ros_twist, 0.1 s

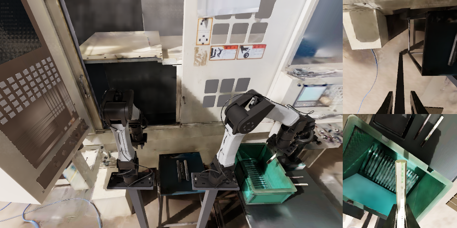R 89 -493 249, 7 -15 -99, -81 -59 3, 12. L 233 199 127, 4 1 -100, 6 -100 0, 26. Camera -410 1 890, 78 1 -62, 1 -100 0

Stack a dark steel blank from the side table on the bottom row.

right_twist: {linear: {x: 0.059, y: 0.124, z: -0.019}, angular: {x: 0.04, y: 0.03, z: 0.26}}
right_gripper: {position: 0.000}
left_twist: {linear: {x: 0.000, y: 0.000, z: 0.000}, angular: {x: 0.00, y: 0.00, z: 0.00}}
left_gripper: {position: 0.026}
